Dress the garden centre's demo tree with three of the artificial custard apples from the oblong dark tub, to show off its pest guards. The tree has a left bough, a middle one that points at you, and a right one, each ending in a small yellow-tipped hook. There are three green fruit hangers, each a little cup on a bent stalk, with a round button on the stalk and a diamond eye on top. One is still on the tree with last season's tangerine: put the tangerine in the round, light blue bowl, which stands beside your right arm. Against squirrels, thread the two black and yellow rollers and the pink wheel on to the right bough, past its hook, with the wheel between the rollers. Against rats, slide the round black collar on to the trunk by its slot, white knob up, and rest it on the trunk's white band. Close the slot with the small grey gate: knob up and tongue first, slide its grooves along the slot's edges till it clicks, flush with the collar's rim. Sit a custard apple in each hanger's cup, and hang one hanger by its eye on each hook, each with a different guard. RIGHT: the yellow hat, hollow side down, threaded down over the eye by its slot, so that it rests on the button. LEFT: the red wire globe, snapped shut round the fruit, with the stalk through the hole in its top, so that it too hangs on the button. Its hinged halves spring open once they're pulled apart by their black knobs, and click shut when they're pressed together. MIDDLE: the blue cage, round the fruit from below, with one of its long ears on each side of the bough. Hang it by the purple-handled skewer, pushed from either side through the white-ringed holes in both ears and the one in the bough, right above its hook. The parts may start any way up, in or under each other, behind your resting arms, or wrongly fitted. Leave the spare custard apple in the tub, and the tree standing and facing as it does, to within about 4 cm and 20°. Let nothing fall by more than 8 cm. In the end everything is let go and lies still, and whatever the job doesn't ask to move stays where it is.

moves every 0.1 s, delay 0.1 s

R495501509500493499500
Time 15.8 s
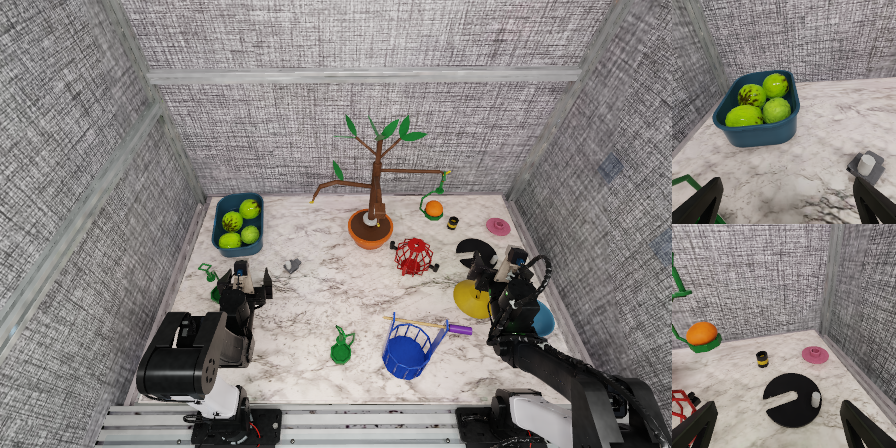C550 R603678371521511597598503478093 L436696373491519598599508508093

R490501519500485499500
R486500527501479498492
R482490532505475498492
R477483533507473498492
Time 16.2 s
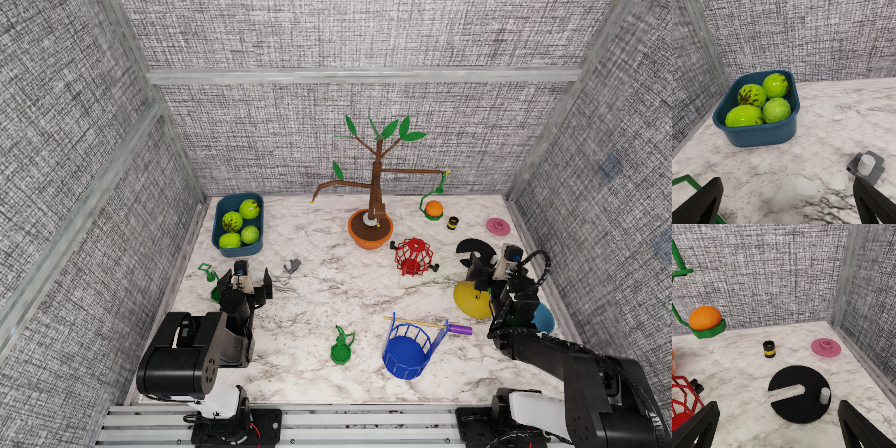C550 R601684376508517598600504491086 L436696373491519598599508508093

R476482532508472497500
R475483531508471497495
R476486530507471497500
R476488529506471497500
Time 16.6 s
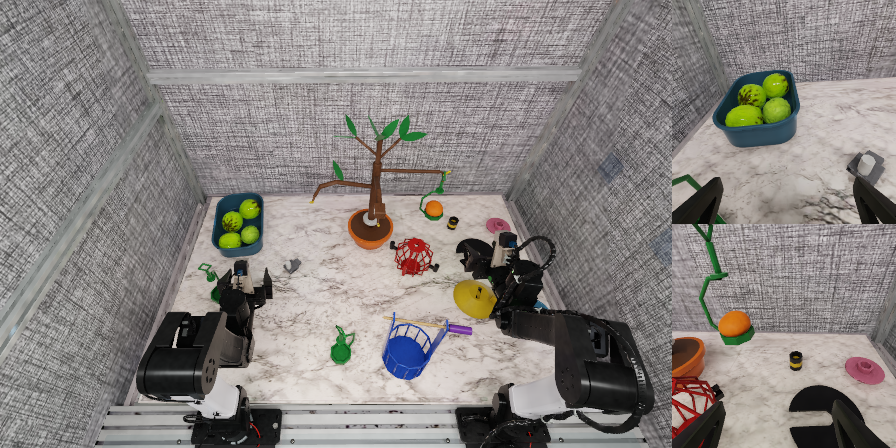C550 R597683387483515597599504516079 L436696373491519598599508508093

R476489528506471496500
R477492526506472496500
R477495525505472496500
R478498524503475497500
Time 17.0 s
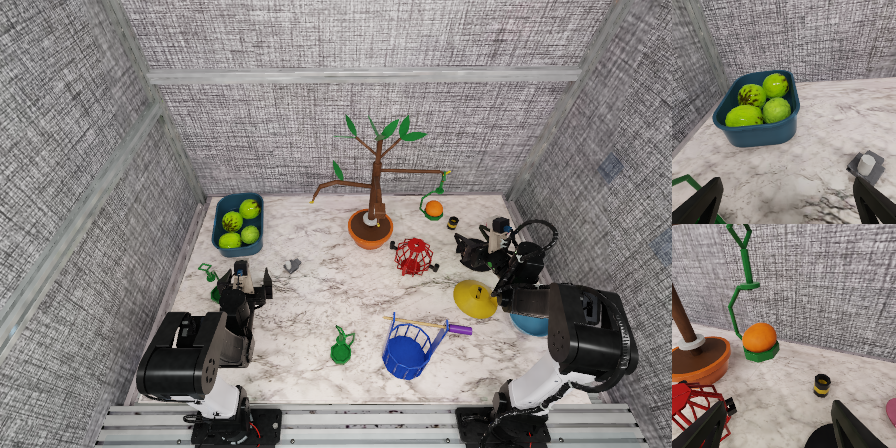C550 R591681397459511590591501541079 L436696373491519598599508508093

R479499521502479498500
R482502517501483498500
R486505510500489499500
R488506508499493499500
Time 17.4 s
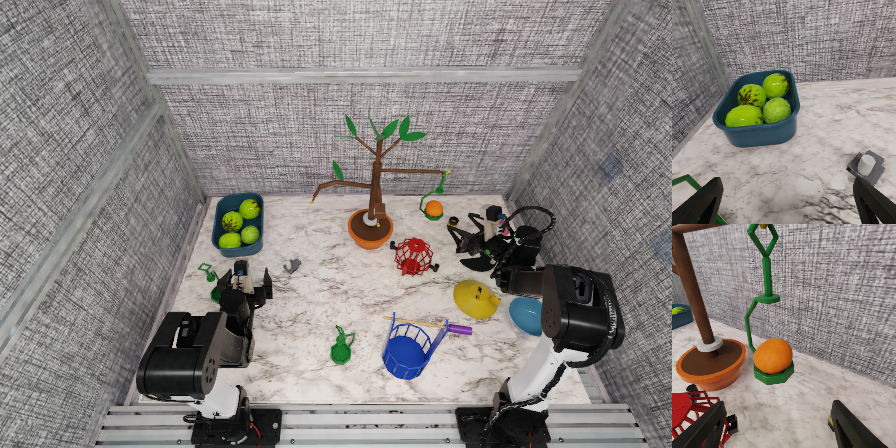C550 R587680404445509583583498556079 L436696373491519598599508508093

R488505508499496499500
R488503510499497499500
R489503511
R491504510
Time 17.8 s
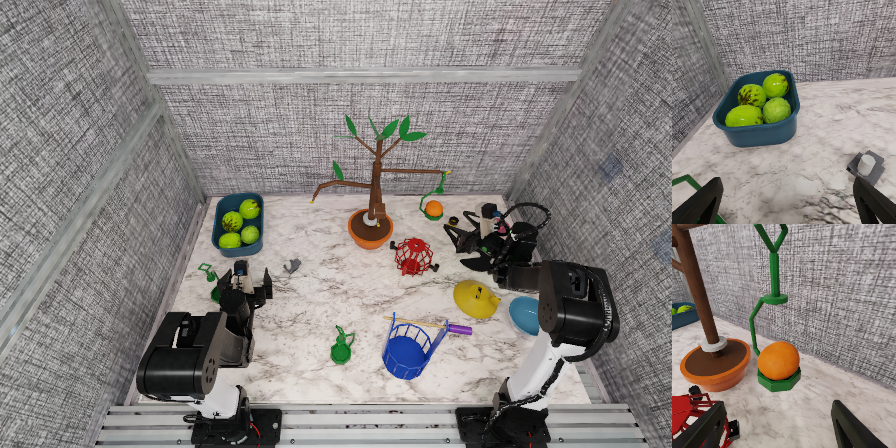C550 R585680405442510581581498558079 L436696373491519598599508508093

R492505511
R492505511
R495504510
R497504507
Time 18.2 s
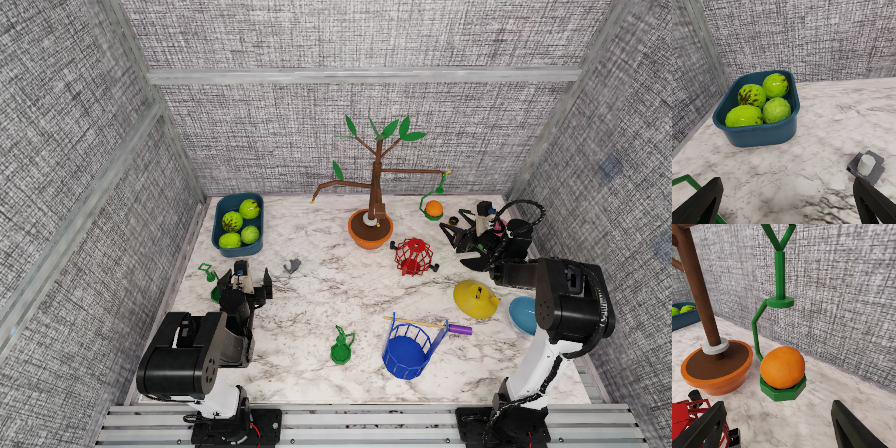C550 R582681407441510580580498560079 L436696373491519598599508508093

R499504506
R499504505
R499503505
R499503505
R499503505
R499503505
R498503505
R498503504
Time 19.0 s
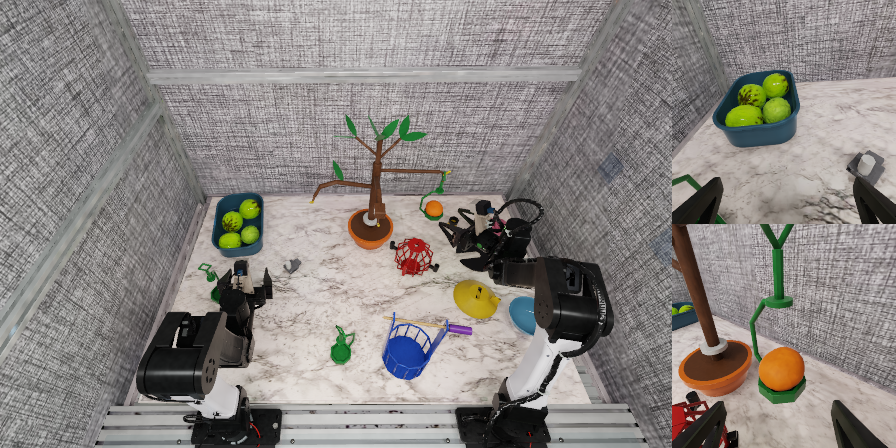C550 R582681408441510580580499559079 L436696373491519598599508508093

R499503503
R499503503
R499502503
R499502503
R499502503
R499502503
R499502503
R499502502
R499502501
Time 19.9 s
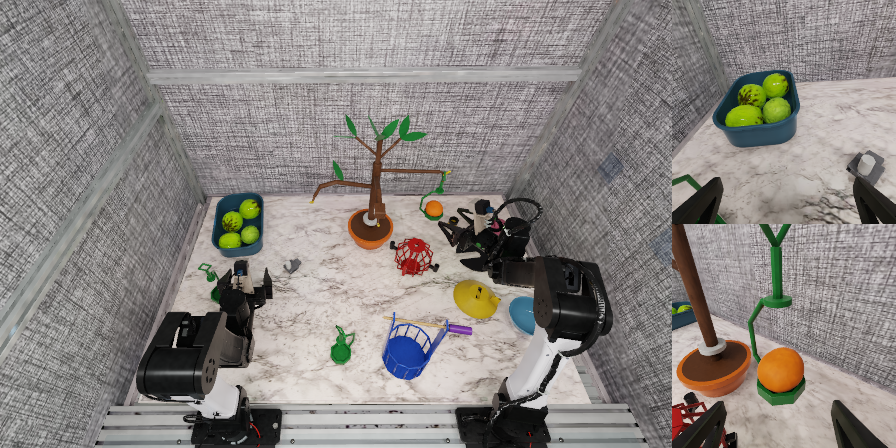C550 R582681408441511580581499559079 L436696373491519598599508508093

hold
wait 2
R496501506
R491502512
R487503517
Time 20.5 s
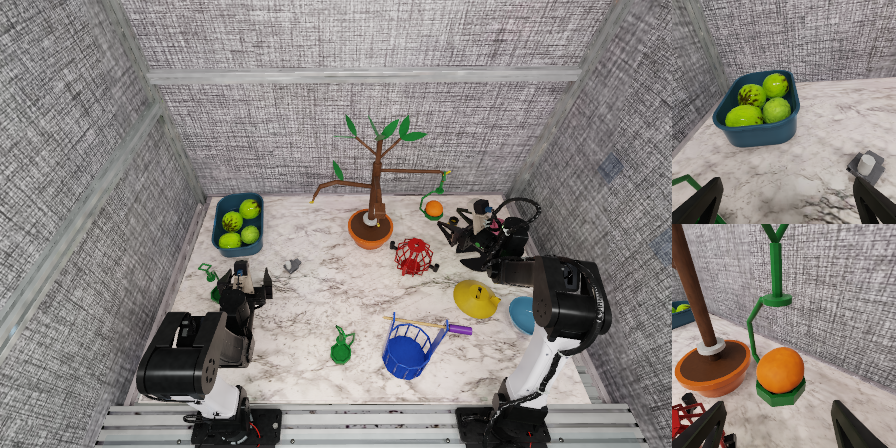C550 R581682410441511580580498559079 L436696373491519598599508508093

R487503518
R489503517
R492502515
R494501512
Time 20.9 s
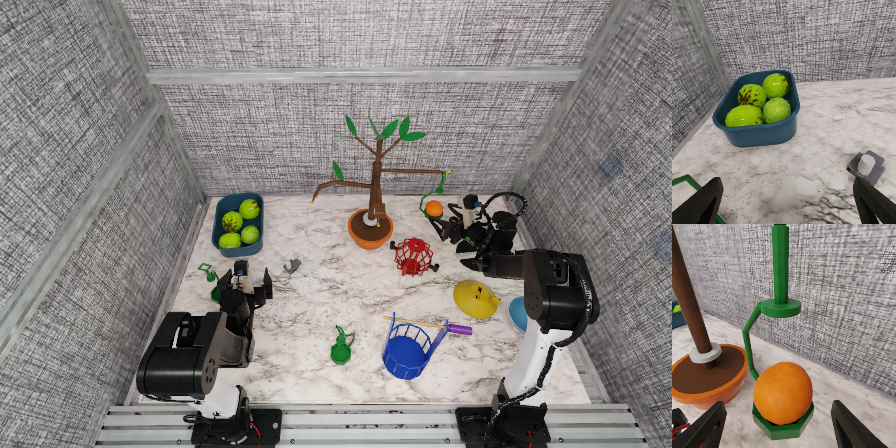C550 R576683416440511580580497560079 L436696373491519598599508508093

R497501507
R498501506
R498502506
R497501508
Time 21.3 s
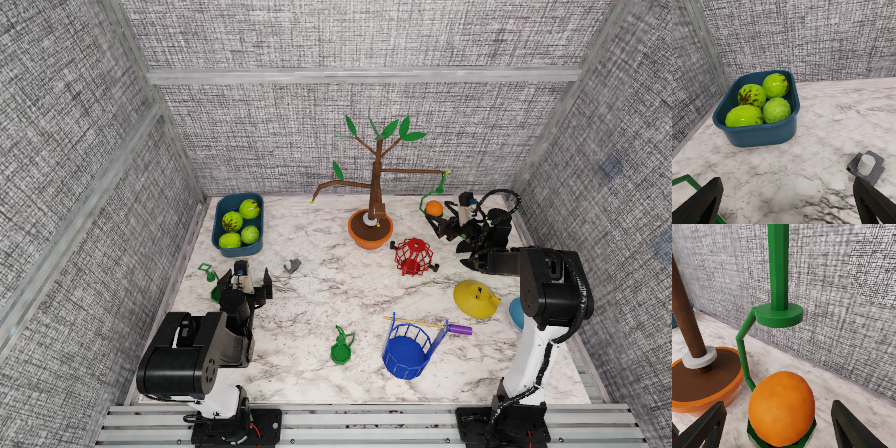C550 R574683418441511580580497560079 L436696373491519598599508508093

R495502508
R495501508
R497501505
R499501502
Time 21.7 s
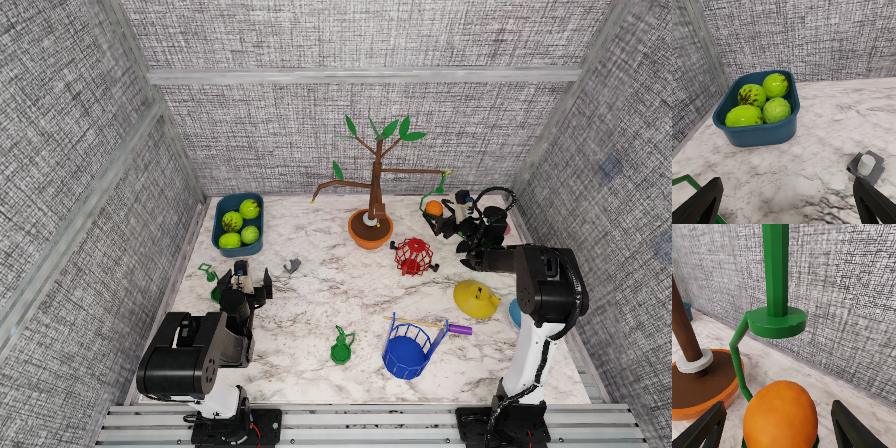C550 R573684420441511580580497560079 L436696373491519598599508508093

R501500501
hold
R501500500500501501495
R501500500500500501495
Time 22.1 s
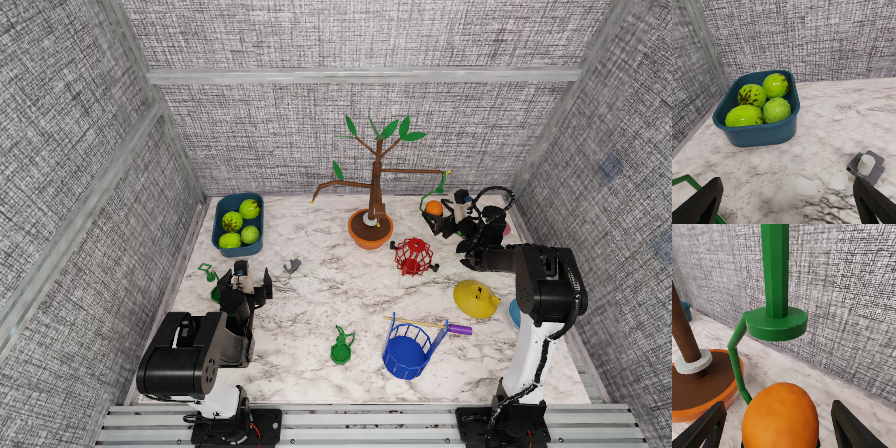C550 R573684420441511580580497559078 L436696373491519598599508508093

R501500500500500501492
R500500500500500501492
R501499500500500501492
R501499500500500501492
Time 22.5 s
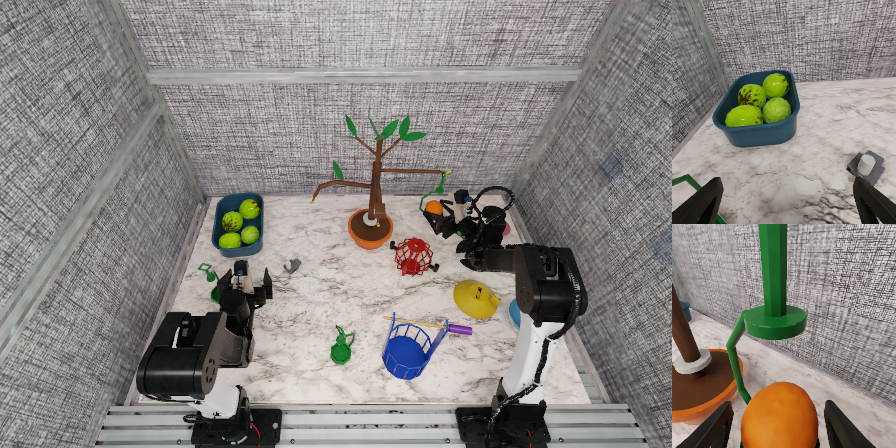C550 R573684420441511580581497559066 L436696373491519598599508508093

R501499500500500501492
R500499500500500501492
R500499500500500501492
R501499500500500501492
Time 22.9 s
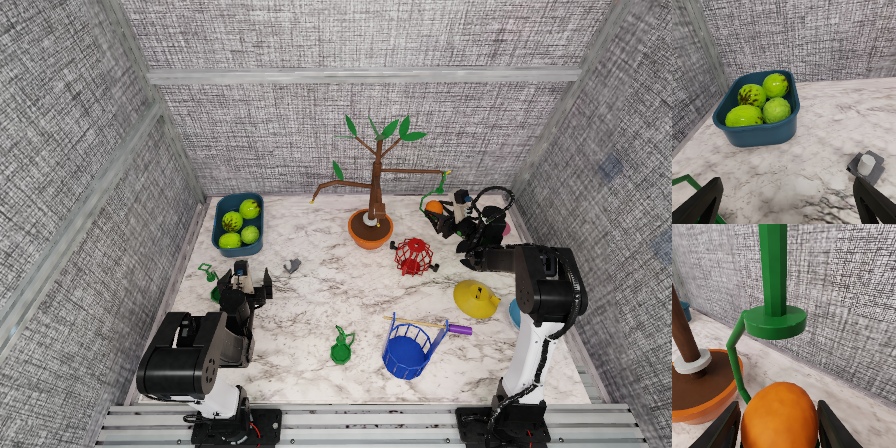C550 R573684420441511580581497559054 L436696373491519598599508508093

R500499500500500501492
R501499500500500501492
R501499500500500501495
R500499500500500501495
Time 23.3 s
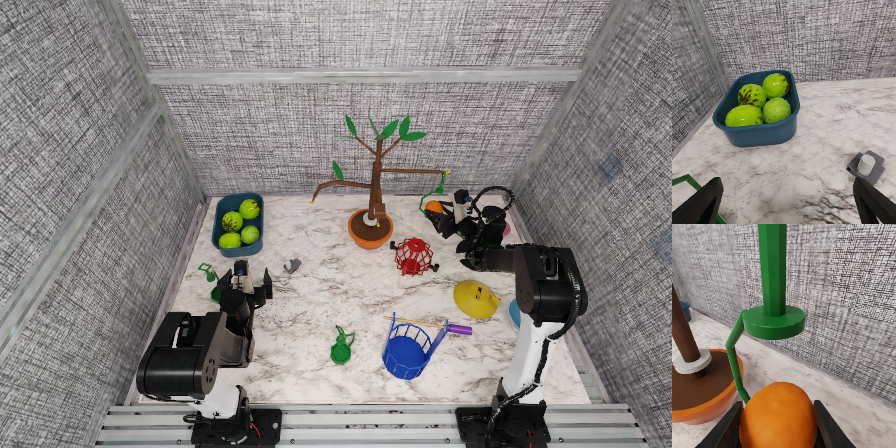C550 R573684420441511580581497559051 L436696373491519598599508508093

R500499500500500501506
hold
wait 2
R502486498
R504473495
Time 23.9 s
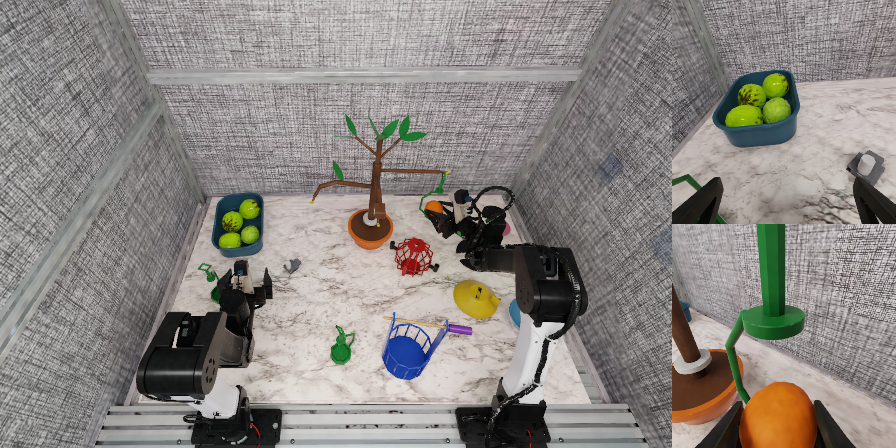C550 R573684420441511580581497559051 L436696373491519598599508508093

R511471485
R519470474
R525475465
R529486461
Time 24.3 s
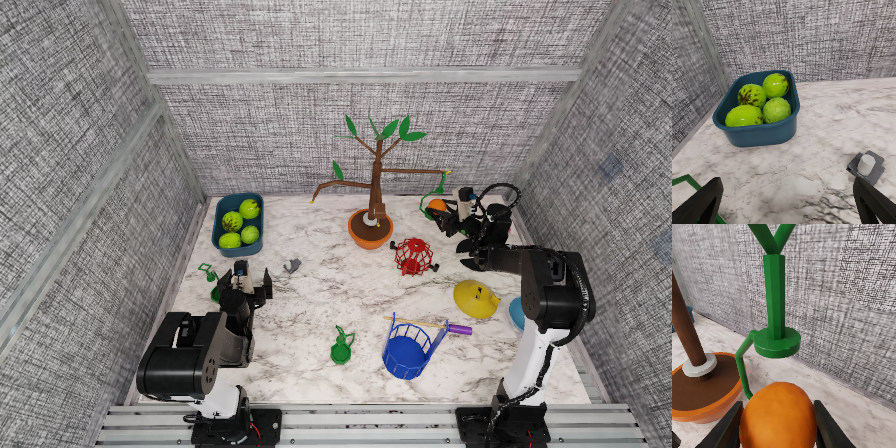C550 R575679417442512581581498558051 L436696373491519598599508508093

R528494459498501500500
R526495458496502500500
R518491465497502499500
R518493468493505498500
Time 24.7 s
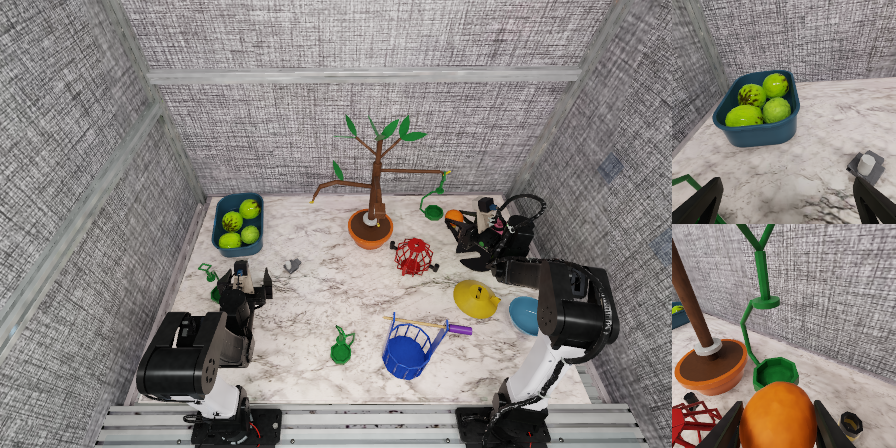C550 R585680406446515583584502555051 L436696373491519598599508508093

R519500467487509498500
R524508463482513498500
R528512462479516498500
R530516463477517498500
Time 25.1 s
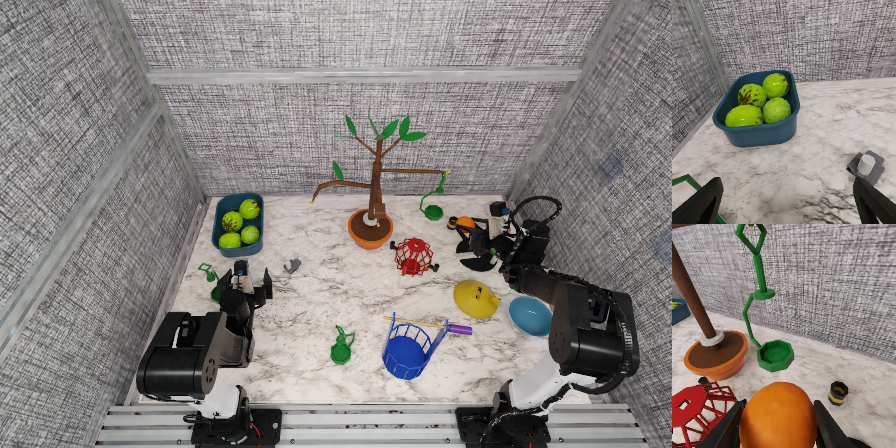C550 R591677396454526585589508545051 L436696373491519598599508508093

R530521462476518499500
R529524460475518499500
R529525457474518499500
R528524457474518499500
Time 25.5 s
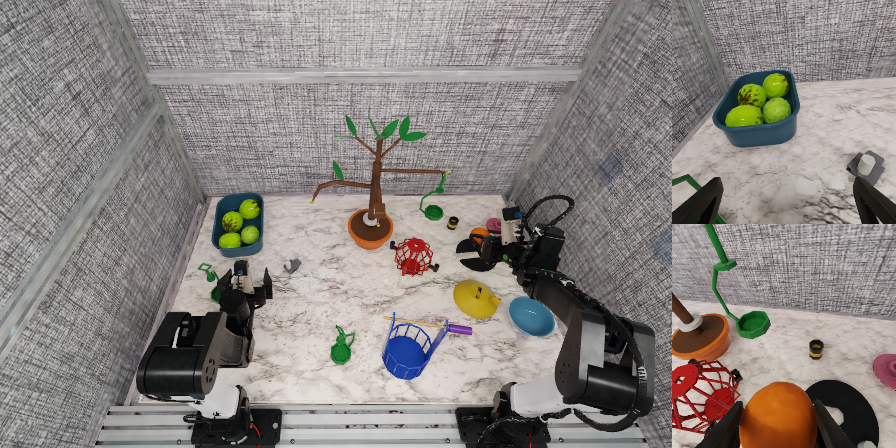C550 R600681387470544585595514526051 L436696373491519598599508508093

R529522456475518499500
R529518457476518499500
R529513458477518499500
R529509459478518499500
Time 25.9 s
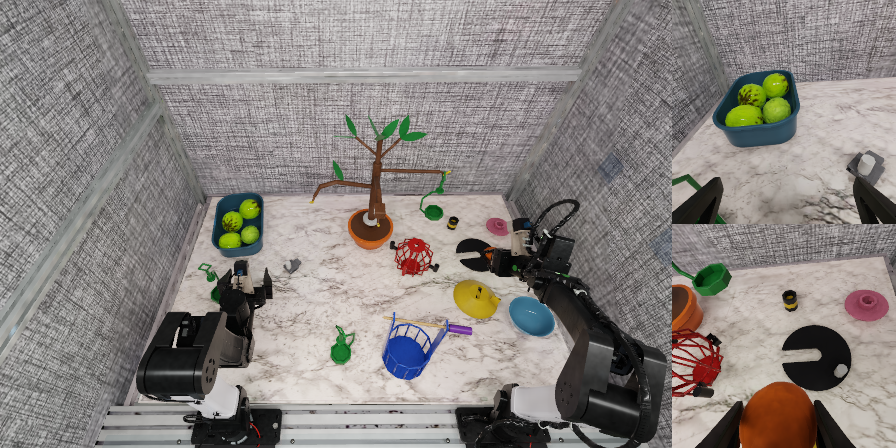C550 R608688376485564575598517505051 L436696373491519598599508508093

R528508459478518499500
R527509457477518499500
R527509456477518499500
R526509455477519499500
